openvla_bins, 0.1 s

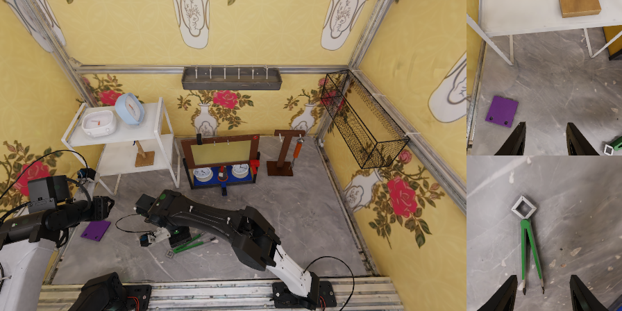R -185 284 700, -3 63 78, -40 -72 56, 54. L -418 155 633, -2 4 100, 100 -3 2, 44. Camera 801, 1 -65 -76

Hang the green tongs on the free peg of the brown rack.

128 128 128 128 128 128 151 128 128 128 128 128 128 122
